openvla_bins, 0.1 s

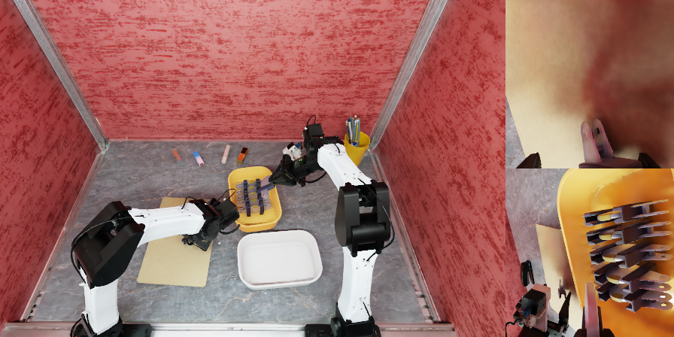R 68 36 923, -72 37 59, 69 52 51, 7. L -199 207 921, -43 24 87, 78 58 23, 61. Camera 888, 0 -63 -77

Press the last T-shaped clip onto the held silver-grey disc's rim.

128 128 128 128 128 128 0 129 128 128 128 128 128 173
